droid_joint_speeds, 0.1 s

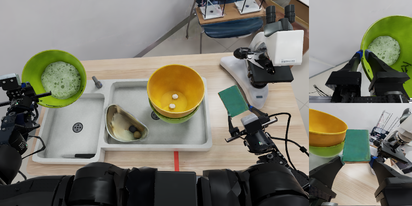R joints -34 59 -13 105 31 -15 29, 279 -209 204, 94 28 -21, 34 -89 30, 55. L joints 9 -90 14 72 -89 6 -7, 345 521 301, 86 38 -33, 33 -92 -19, 6. Camera -4 10 864, 43 9 -90, 2 -100 -9

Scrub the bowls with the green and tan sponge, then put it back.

[0.00, 0.00, 0.00, 0.00, 0.00, 0.00, 0.00, 0.87, 1.27, 1.28, -2.86, -0.03, 0.68, -0.12, 1.42, 1.00]
